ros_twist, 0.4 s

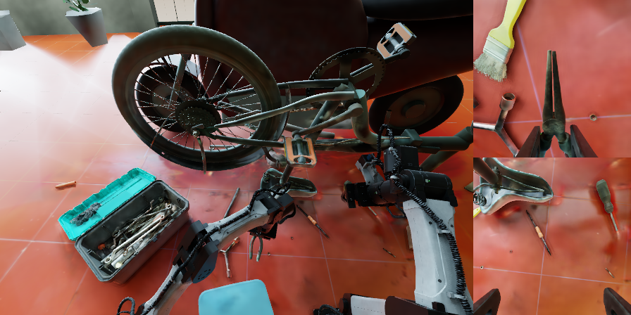R 277 -355 317, 47 0 -88, 2 -100 1, 94. L 276 -53 85, 14 9 -99, -27 -95 -13, 28. Camera -79 33 887, 69 -1 -72, -4 -100 -2

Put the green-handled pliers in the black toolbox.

right_twist: {linear: {x: 0.000, y: 0.000, z: 0.000}, angular: {x: 0.00, y: 0.00, z: 0.00}}
right_gripper: {position: 0.094}
left_twist: {linear: {x: 0.028, y: 0.134, z: 0.053}, angular: {x: -0.01, y: -0.05, z: -0.14}}
left_gripper: {position: 0.000}
